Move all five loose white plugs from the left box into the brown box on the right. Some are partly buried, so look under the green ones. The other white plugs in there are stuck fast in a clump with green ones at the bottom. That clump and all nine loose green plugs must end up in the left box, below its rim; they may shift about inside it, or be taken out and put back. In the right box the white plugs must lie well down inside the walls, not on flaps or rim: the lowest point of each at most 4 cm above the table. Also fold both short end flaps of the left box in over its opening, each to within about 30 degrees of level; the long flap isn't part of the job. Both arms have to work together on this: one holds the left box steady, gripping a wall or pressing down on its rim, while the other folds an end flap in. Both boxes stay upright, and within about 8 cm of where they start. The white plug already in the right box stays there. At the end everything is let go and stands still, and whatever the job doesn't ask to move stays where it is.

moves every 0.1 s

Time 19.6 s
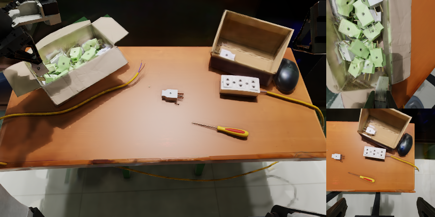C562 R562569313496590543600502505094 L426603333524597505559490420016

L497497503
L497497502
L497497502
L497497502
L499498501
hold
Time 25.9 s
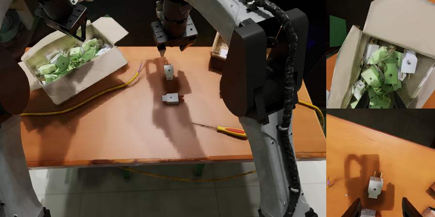C562 R504623357498599510595499531055 L443610357505599515589502454032

R500503491495500499500 L504496484494498495500
R499503492496500499500 L504495485494499495500
R499502493496500499500 L503495489496499496500
R499502494497500500500 L502495492498499498500
R498503495 L500494497
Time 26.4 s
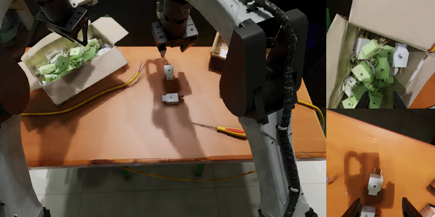C562 R505623356499600509595499531055 L444610354509599509589496455032

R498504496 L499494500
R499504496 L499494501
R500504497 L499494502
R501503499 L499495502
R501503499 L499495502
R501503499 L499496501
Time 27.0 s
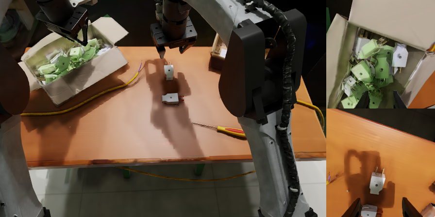C562 R504624355498600507595499531055 L444610353509599509589496455032

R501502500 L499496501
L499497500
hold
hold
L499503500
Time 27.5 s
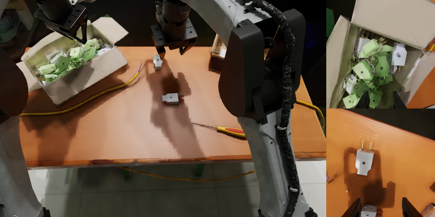C562 R504624354499600506595499531055 L444608353509599511589496455032

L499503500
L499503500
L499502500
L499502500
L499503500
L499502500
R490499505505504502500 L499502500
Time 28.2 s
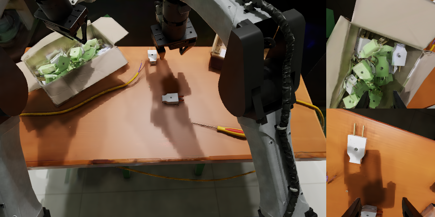C562 R504624354499600506595499531055 L444608354509599511589496455032

R480499510510507503500 L499502500
R471500513514509505494 L499502500
R465496515518511506494 L500502500
R469489517519511506495
R474479520520511507500
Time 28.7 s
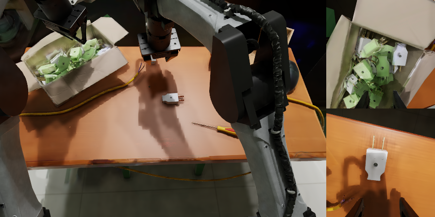C562 R494632355496599515598501522048 L444608354509599511589497455032

R485473520518508506500
R494472516514506504500
R498475511510504502500
R500478507508502501500
R500479506507502501500
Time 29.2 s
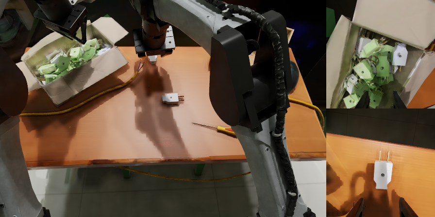C562 R491630359494597523599502517047 L444608354509599511589497455032

R500479505507501501500
R500481504506501501500
R499487502504500501500
R499495501
R500503499
